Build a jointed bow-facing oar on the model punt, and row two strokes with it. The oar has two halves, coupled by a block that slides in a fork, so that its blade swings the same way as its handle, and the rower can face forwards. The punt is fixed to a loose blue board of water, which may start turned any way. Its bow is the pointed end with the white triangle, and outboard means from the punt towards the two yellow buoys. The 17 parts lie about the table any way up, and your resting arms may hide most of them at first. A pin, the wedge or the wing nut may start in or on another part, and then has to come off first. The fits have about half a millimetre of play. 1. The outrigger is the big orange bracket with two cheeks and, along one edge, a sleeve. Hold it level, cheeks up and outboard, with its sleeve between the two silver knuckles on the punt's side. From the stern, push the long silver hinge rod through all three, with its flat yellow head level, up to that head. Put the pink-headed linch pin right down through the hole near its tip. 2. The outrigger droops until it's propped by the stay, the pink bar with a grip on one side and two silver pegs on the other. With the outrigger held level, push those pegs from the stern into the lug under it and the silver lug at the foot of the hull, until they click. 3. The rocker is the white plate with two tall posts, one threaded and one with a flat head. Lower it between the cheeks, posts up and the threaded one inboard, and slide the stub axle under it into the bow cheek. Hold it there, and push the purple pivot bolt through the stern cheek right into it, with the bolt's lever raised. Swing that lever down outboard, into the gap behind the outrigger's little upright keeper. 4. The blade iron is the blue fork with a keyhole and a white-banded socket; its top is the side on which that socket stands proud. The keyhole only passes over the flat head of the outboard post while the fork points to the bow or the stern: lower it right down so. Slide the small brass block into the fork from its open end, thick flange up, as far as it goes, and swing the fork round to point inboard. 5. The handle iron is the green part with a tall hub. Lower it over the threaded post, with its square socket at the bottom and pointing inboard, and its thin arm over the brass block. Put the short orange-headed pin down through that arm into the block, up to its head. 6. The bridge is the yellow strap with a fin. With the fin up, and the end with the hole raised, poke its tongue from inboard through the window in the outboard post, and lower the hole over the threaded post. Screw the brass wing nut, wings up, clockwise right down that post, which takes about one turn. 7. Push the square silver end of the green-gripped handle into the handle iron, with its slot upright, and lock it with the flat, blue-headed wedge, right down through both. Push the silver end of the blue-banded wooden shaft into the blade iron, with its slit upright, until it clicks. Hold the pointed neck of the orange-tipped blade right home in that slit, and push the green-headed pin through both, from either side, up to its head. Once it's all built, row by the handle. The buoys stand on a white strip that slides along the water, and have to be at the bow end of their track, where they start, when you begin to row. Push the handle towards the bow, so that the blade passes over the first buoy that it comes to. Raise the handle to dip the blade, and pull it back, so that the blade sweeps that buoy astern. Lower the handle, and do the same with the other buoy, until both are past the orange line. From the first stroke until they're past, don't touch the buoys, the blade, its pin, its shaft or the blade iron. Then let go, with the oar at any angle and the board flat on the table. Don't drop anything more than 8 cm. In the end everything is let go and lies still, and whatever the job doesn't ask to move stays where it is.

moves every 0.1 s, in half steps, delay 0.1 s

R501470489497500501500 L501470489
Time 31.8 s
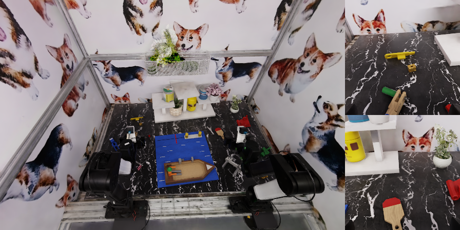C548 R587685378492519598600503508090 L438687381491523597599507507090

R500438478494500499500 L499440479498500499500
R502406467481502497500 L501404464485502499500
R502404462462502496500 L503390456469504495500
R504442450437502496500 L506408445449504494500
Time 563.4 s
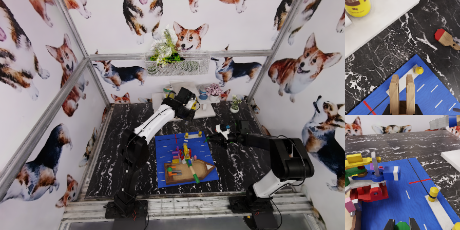C548 R546680366404524514514500599012 L524667392539582542585486449019

L478622459465470529490
L477614458467472528490
L478614457467474528490
L479614453467482528490
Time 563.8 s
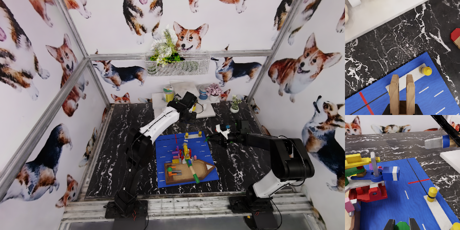C548 R546680366404524514514500599012 L524673392529585543592487464019

L477610449467484528490
L475600449470488527490
L474596446470488527490
L474600446469490529490
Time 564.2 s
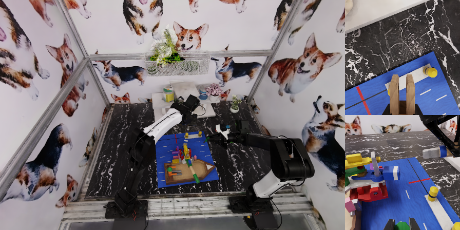C548 R546680365404524514514500599012 L524677392523587544595488473019

L473604443469490529490
L472606442469492529490
L471600444469494529490
L471596447470498527490
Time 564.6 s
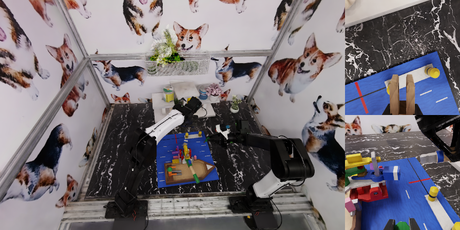C548 R546680365404524514514500599012 L524679391519588544597490479019

L471592448470500527490
L472588449471502525490
L472588449471502525490
L472588449471504525490
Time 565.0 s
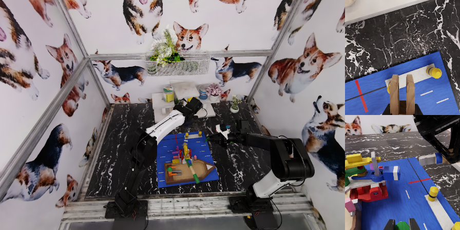C548 R546680365404524514514500599012 L524680390517588543598491480019

L473580452472504524490
L477556461479502518490
L483522476487502511490
L491502486494502503490
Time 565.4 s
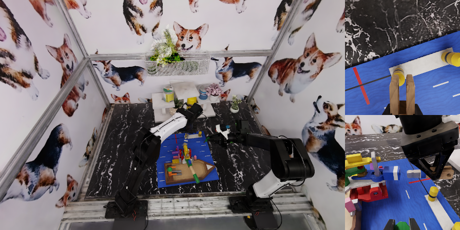C548 R546680365404524514514500599012 L521691385509594533598498480019

L497494494
L498492499
L502492501
L504492502
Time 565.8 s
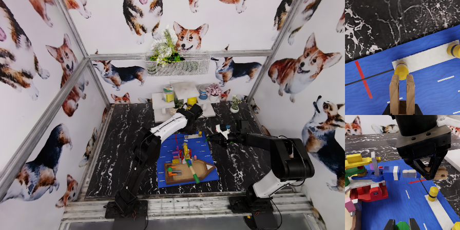C548 R546680365404524514514500599012 L520692384507595531598499480019

L504492502
L504492502
L504492502
L504492502
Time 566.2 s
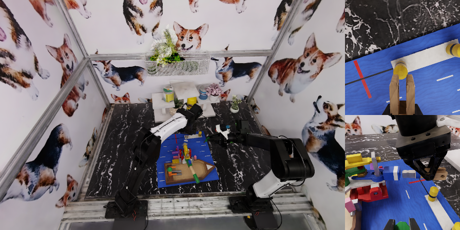C548 R546680365404524514514500599012 L520692383508595531598499480019

L501492503
L501492503
L501494498
L499496493503500499490
L497496494
L496492495
L498486499
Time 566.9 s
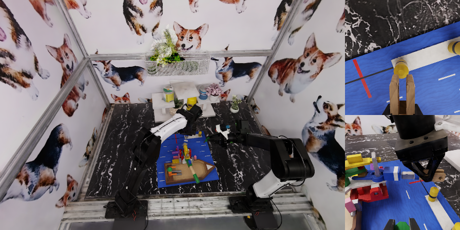C548 R546680365404524514514500599012 L520693383508595530598499479019

L500486500
L498488499
L498488499
L498490499
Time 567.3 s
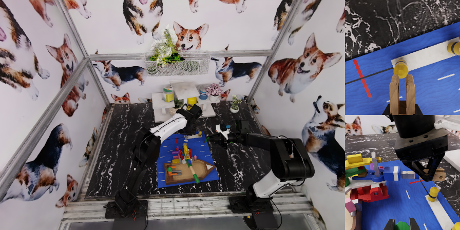C548 R546680365404524514514500599012 L520692383508595531598498479019

L500492500
hold
hold
L498504499
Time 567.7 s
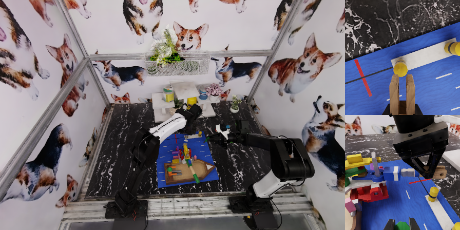C548 R546680365404524514514500599012 L520691383509594532598498479019

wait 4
L501500498
L501502494499500502490
L500504491
L498504487
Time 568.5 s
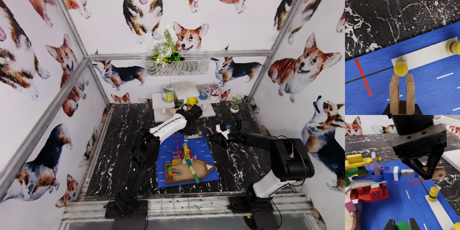C548 R546680365404524514514500599012 L520691382508594532598499479019

L496502487
L496498487
L497496492
L498498495
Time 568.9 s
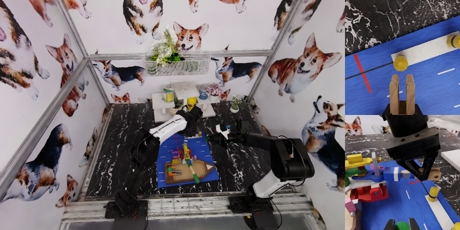C548 R546680365404524514514500599012 L520692380507595531598500479019

hold
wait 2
L497500492497500501490
L496502482495500502490
L494504477494500503490
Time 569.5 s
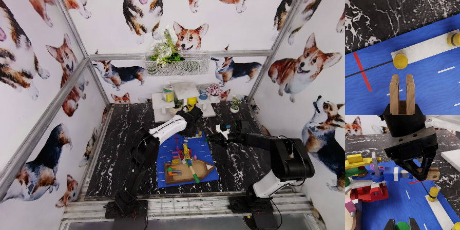C548 R546680365404524514514500599012 L520692379507595531598499479019

L494506472492500503490
L493506474492502503490
L493506474492502503490
L493510469490502502490
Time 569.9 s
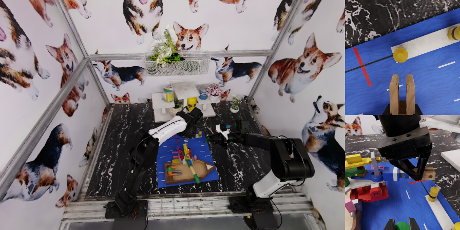C548 R546680365404524514514500599012 L519692378507595531598500479019

L494512465489502503490
L494512468487502502490
L495512470487502504490
L495512475489502503490
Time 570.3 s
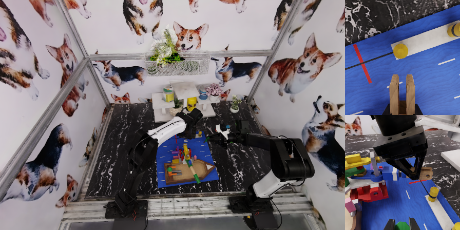C548 R546680365404524514514500599012 L519692376507595531598500479019

L496512478489502503490
L496512478489502503490
L496512478489502503490
L498510478489502503490
L498510483492502503490
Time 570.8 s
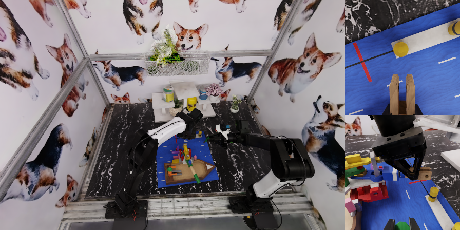C548 R546680365404524514514500599012 L519692375507595529598500479019

L498508490495502502490
L497506492
L497506492
L497506492
L497506492
L497506492
L497506492
L497506492
L497506492
L497506492
L497506492
L494504499497494501490
L489500503500488500490
L487500504500482500490
L481500506500478500490
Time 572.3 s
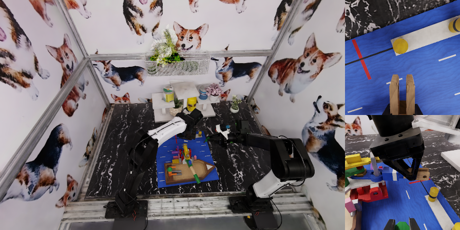C548 R546680365404524514514500599012 L518692375506595529598499481019

L478500507500474500490
L478500507502474501490
L477500506502472501490
L477500506502472501490
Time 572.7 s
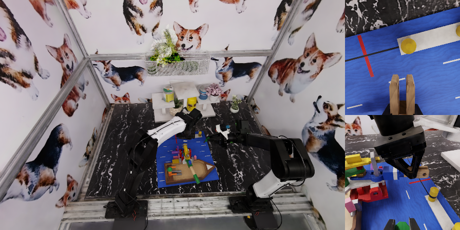C548 R546680365404524514514500599012 L517692375504596529599499490019

L478500504502472501490
L478500504502472501490
L478500504504474502490
L478500504504474502490
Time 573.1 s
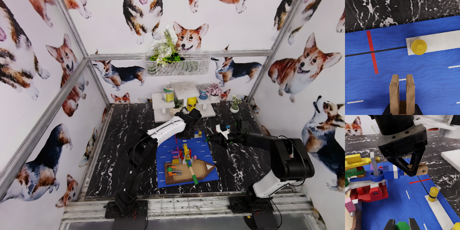C548 R546680365404524514514500599012 L515692375501596529600499500019

L478500504502474501490
L478500504502472501490
L481500501502478501490
L485498503504484502490
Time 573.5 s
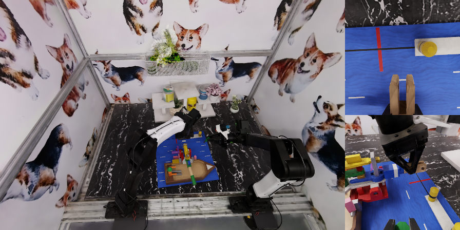C548 R546680365404524514514500599012 L513692375499596529599498510019

L489498503504490502490
L491498504504494502490
L492498503504494502490
L492498503504496502490
